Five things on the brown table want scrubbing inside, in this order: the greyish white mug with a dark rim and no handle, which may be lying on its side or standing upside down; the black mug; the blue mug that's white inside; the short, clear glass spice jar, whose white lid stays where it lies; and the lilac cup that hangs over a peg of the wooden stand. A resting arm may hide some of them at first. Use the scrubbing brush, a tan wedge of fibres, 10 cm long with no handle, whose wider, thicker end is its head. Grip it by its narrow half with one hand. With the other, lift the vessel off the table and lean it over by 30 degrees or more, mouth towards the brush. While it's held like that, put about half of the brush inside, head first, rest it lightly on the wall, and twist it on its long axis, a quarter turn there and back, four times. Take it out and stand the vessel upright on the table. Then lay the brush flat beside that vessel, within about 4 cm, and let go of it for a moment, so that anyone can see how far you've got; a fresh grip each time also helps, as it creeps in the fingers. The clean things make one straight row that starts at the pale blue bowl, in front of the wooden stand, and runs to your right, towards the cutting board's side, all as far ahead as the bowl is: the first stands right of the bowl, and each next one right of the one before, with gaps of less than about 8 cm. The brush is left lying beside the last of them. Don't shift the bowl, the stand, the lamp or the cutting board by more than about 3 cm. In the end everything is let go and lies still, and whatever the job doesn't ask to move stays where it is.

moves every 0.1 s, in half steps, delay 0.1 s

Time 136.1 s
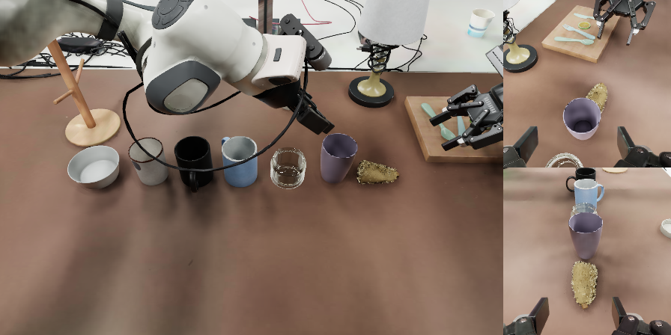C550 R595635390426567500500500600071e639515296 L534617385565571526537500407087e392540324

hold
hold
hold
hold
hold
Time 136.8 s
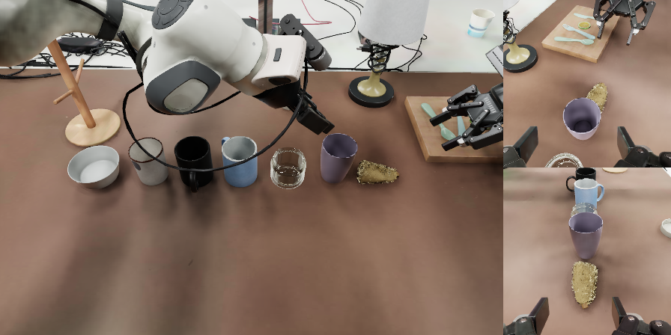C550 R595635390426567500500500600071e639515296 L534617385565571526537500407087e392540324

done
